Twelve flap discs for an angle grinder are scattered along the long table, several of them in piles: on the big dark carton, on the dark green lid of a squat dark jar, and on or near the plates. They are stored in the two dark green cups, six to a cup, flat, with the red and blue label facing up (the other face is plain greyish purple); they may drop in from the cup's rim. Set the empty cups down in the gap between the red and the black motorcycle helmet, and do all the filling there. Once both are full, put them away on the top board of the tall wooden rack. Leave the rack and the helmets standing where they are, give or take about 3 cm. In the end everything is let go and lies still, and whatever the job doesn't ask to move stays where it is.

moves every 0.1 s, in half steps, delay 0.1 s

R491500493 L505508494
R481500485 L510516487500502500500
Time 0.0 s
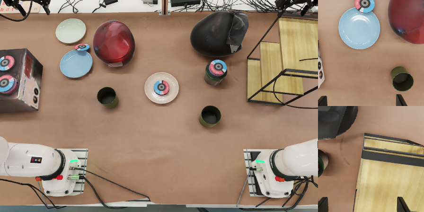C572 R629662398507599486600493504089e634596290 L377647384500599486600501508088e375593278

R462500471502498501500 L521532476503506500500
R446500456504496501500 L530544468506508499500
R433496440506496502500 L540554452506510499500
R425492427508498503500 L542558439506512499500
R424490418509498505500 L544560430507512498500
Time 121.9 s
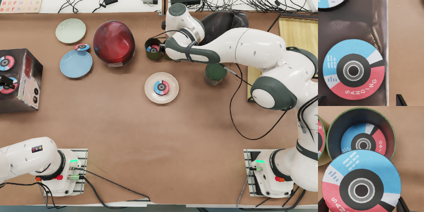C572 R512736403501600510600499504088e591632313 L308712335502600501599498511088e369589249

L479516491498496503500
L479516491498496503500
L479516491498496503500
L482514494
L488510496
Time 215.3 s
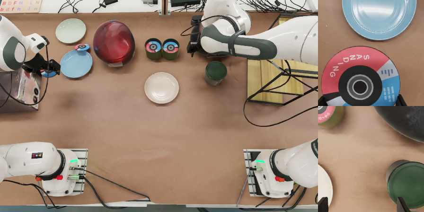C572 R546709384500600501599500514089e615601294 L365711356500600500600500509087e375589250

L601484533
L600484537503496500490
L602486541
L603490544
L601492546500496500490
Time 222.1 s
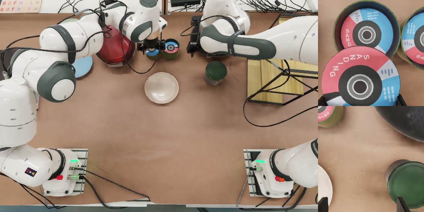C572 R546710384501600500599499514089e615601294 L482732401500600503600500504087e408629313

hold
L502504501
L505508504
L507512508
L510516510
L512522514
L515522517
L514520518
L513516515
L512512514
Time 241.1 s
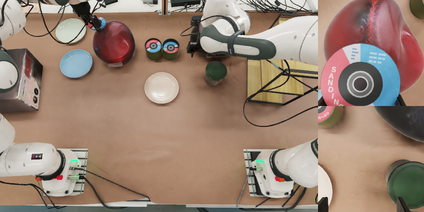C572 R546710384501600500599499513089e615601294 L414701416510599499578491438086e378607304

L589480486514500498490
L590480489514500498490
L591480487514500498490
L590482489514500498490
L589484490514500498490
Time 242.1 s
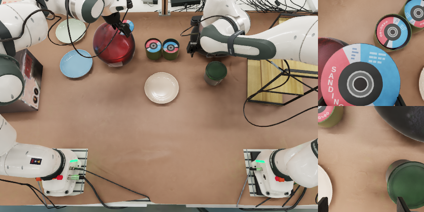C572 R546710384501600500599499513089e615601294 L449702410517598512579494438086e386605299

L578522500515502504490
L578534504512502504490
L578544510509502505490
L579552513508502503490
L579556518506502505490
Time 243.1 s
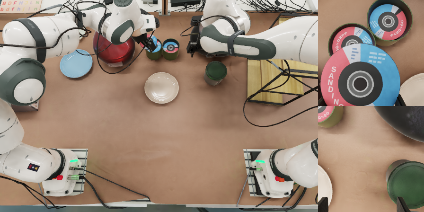C572 R546710384501600500599499513089e615601294 L478720402516597516579497439086e398613305

L583550534508502503490
L563536536508502503490
L555532540508502503490
L548526542508502503490
L545524543508502503490
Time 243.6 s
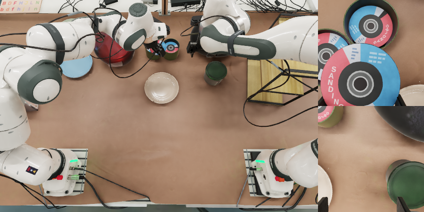C572 R546710384501600500599499513089e615601294 L489729401516597515579496438086e404621309

L542522540508502503490
L533516539508502503490
L528514539508502503490
L524510541508502503490
L521510542509500505490
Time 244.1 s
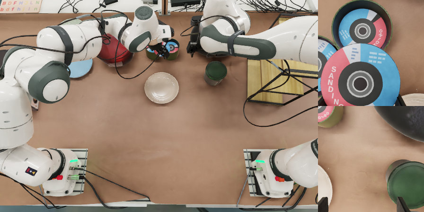C572 R546710384501600500599499513089e615601294 L493733401517597515578496438086e407625311

L522512540509500505490
L523512538509500505490
L523512538508502503490
L521508539508502503490
L516504538508502503490
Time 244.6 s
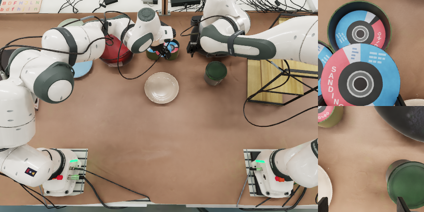C572 R546710384501600500599499513089e615601294 L495735402517597515579496438086e408627312

L512500537508502503490
L510498536508502503490
L510496533508502506490
L510498533508502506490
L510496530506502505490
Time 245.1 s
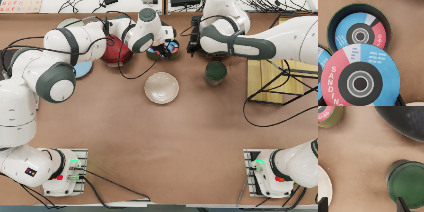C572 R546710384501600500599499513089e615601294 L496736404516597517578498438086e409629313

L509492525
L507486521
L502484514
L499488507
L497492500
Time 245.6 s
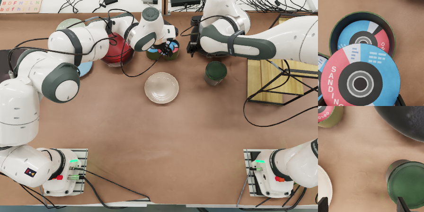C572 R546710384501600500599499513089e615601294 L497735407515597519578500437086e410631314

L498498496
L498500493
L498500493
L496500495
L496500495
L496500495
L496500495
L496500495
L495500496
L497500498
L497498498
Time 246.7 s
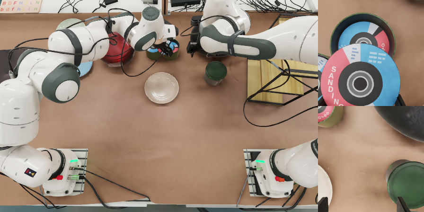C572 R546710384501600500599499513089e615601294 L497735407514597518578500437086e411632314

L498496499
L498496499
L498496499
L517496521
L534496541
L547502557
L559514568
L558530563
L551542555
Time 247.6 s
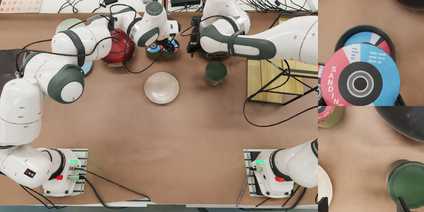C572 R546710384501600500599499513089e615601294 L501733412513597519579501439085e414637315

L538546542
L526542535
L518534526
L511528521
L509522517
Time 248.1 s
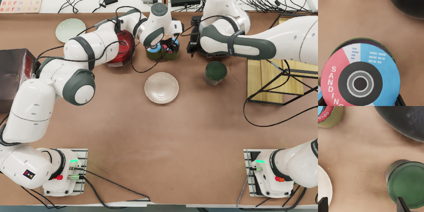C572 R546710384501600500599499513089e615601294 L505739415514597519580500439085e417647317

L509520517
L511518516
L511518516
L509518515
L509518515
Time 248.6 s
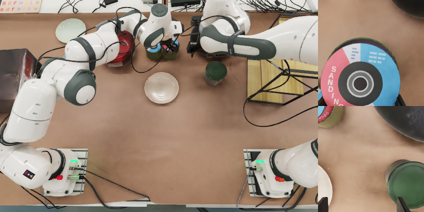C572 R546710384501600500599499513089e615601294 L505740416514597519580500439085e418648317

L509516515
L511516516
L511514516500506497514
L511514516
L511510516
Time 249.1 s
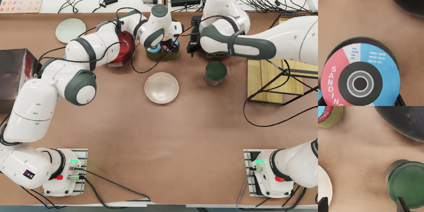C572 R546710384501600500599499513089e615601294 L505742415513597518579501438086e418649317

L511500516
L511490516
L508490509
L506492505
L504492501
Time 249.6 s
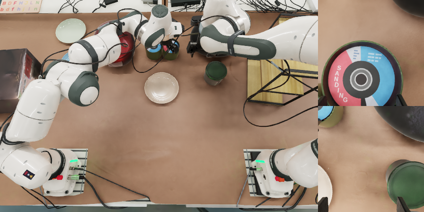C572 R546710384501600500599499513089e615601294 L506743418514597519578501437088e419653318

L504492498
L502494497
L502496494
L501498496
L498498496
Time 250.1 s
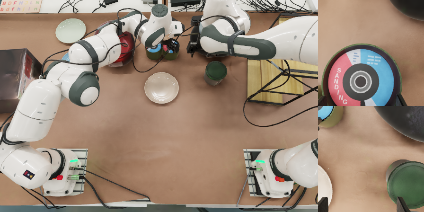C572 R546710384501600500599499513089e615601294 L506742418515597518578500437088e419652318

L492482491
L485464483
L469442471
L451426459498500503500
L443426453496500505500
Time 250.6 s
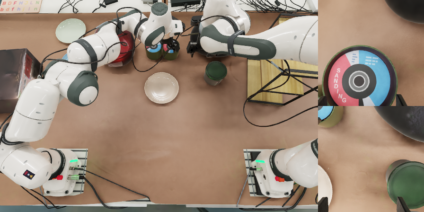C572 R546710384501600500599499513089e615601294 L505736417516597518578499437088e416646317

L427432444495498506500
L416442435494498508500
R496500505497494500500 L407452428494498508500
R495500509497488500500 L402456424494498508500
R489500517497474500500 L400458423495500506500
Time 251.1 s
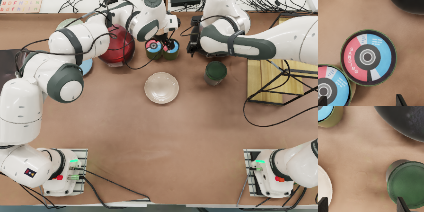C572 R546710384501600500599499516089e615601294 L495725409512598515578499438088e409630313

R483502525497464500500 L400458423496500505500
R479504534497454500500 L400458423496500505500
R474508540498450499500 L399460424
R470514545497446498500 L401460426498500503500
R470518548495446496500 L401460426499500504500
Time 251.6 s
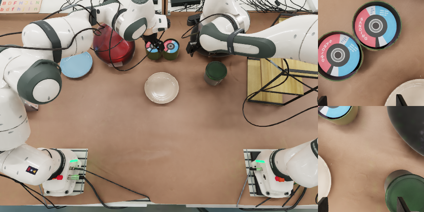C572 R543708387499600502592500539089e614602296 L483718401511599511578499438088e402617306

R469520550495444496500 L401460426499500504500
R471520551495444496500 L402458427499498504500
R471518551495444496500 L401458426499498504500
R471518551495444496500 L400460427498498506500
R471518551494446498500 L398460426498500506500
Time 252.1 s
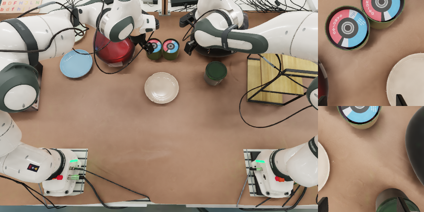C572 R539709393500600502571499570089e611607302 L468709391509599508578498437088e394605295

R472518552494446498500 L398460423498500506500
R474520550494444498500 L398460423497498508500
R474520550495444496500 L396460422498498509500
R473522548495444496500 L395462424498498509500
R473524548495446496500 L395462424498498509500
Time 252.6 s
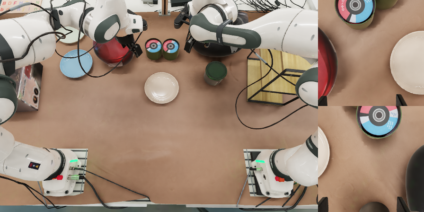C572 R535709399500600502547498588089e609612307 L457702382507600505577498437088e389597285

R473528545494446498500 L395462424497498508500
R474530546494446498500 L394462425498496506500
R477534546494444498500 L394462428499496507500
R478536544494444498500 L393464429499496507500
R480538542494446498500 L392464427499496507500
